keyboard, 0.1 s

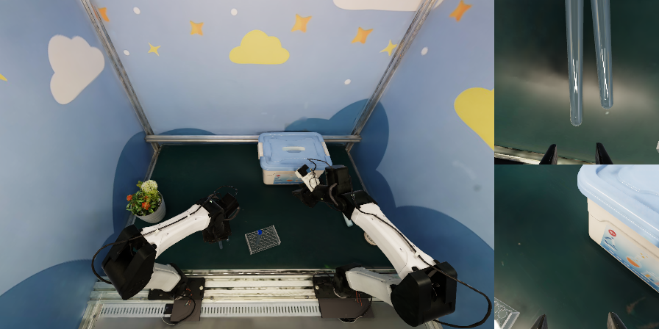R 208 681 430, -55 64 54, 70 -1 71, 43. L -111 814 283, 0 100 -1, 96 0 27, 29. Camera 884, 0 77 64, 100 0 0

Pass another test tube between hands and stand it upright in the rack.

L> f11 w2
